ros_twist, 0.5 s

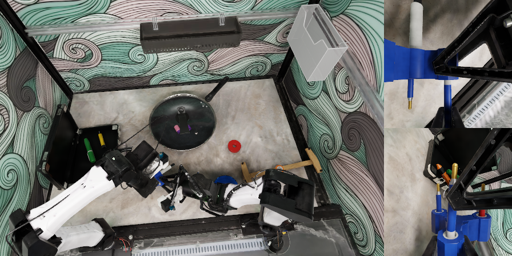R 164 73 135, 40 87 -28, 55 1 83, 24. L 138 112 165, 1 -22 -98, -72 -68 14, 7. Camera -116 -31 968, 52 -2 -86, -9 -100 -3

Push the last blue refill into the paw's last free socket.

right_twist: {linear: {x: -0.009, y: 0.009, z: 0.015}, angular: {x: 0.05, y: -0.02, z: 0.04}}
right_gripper: {position: 0.000}
left_twist: {linear: {x: 0.018, y: -0.019, z: -0.001}, angular: {x: -0.05, y: -0.04, z: 0.01}}
left_gripper: {position: 0.000}
